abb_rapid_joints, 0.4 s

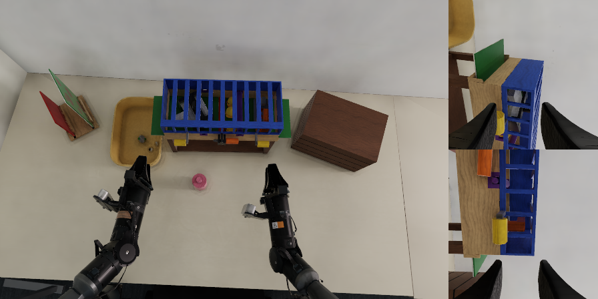R joints 37 87 -28 34 -59 -108, 371 -146 238, 99 15 -3, 3 -1 100, 29. L joints -35 74 -34 -60 -35 -45, 360 184 260, 97 -6 -24, 25 2 97, 35. Camera 195 -3 1002, 28 -2 -96, 5 -100 3
T_ROB_R: MoveAbsJ [36.7,86.8,-28.2,34.3,-58.8,-108.2], vmax, fine, tool0;
T_ROB_R: g_MoveTo 29.5;
T_ROB_L: MoveAbsJ [-34.5,74.2,-34.1,-60.0,-34.6,-45.0], vmax, fine, tool0;
T_ROB_L: g_MoveTo 34.7;

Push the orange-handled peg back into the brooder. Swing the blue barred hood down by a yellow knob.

T_ROB_R: MoveAbsJ [34.0,83.2,-26.1,32.4,-56.2,-108.2], vmax, fine, tool0;
T_ROB_R: g_MoveTo 30.4;
T_ROB_L: MoveAbsJ [-32.5,70.9,-32.3,-60.8,-31.2,-42.6], vmax, fine, tool0;
T_ROB_L: g_MoveTo 35.9;
